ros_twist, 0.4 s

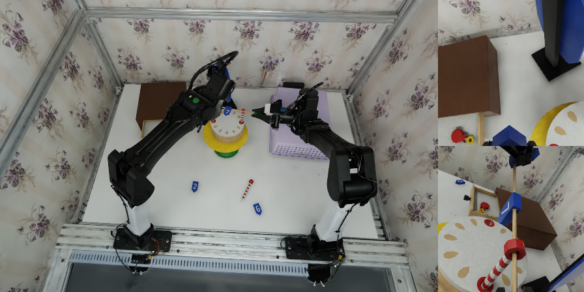R 424 -81 224, 18 97 -13, 89 -10 45, 11. L 431 102 286, 75 17 -63, 0 -97 -26, 22. Camera -140 16 950, 50 3 -86, 5 -100 -1

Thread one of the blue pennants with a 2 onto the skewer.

right_twist: {linear: {x: 0.000, y: 0.000, z: 0.000}, angular: {x: 0.00, y: 0.00, z: 0.00}}
right_gripper: {position: 0.000}
left_twist: {linear: {x: -0.004, y: -0.015, z: -0.004}, angular: {x: 0.01, y: 0.00, z: 0.00}}
left_gripper: {position: 0.015}
